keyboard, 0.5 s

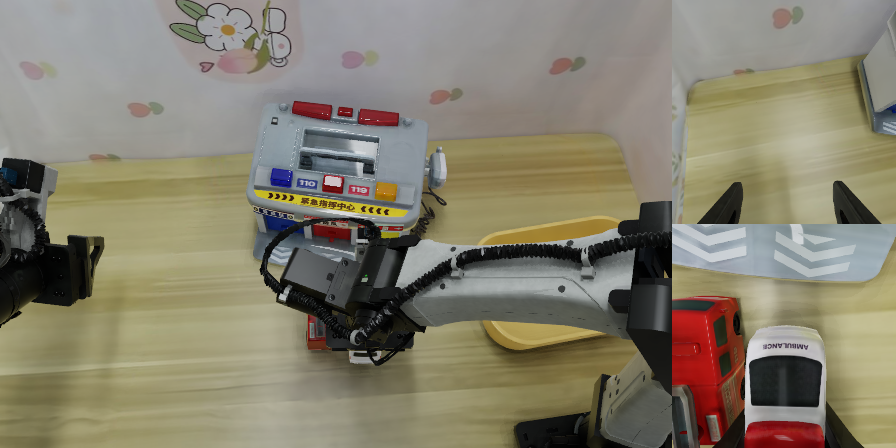R 38 709 232, -1 98 21, 100 1 0, 41. L -308 572 289, 9 68 73, 99 0 -12, 62. Camera 752, 0 88 48, 100 0 0

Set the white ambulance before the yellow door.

R> f3 x41 L> x1
